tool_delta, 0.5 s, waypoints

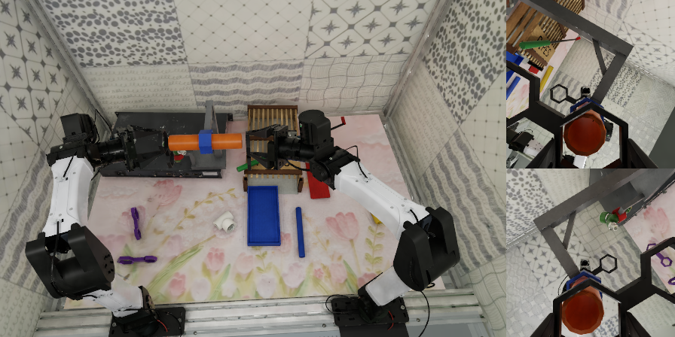R -14 627 510, -88 27 39, 2 84 -54, 56. L -261 614 507, 86 24 45, -2 -86 51, 56. Camera 928, -2 82 57, 100 2 0

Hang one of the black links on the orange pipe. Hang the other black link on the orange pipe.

R498494502503501500459 L502495504501500499459
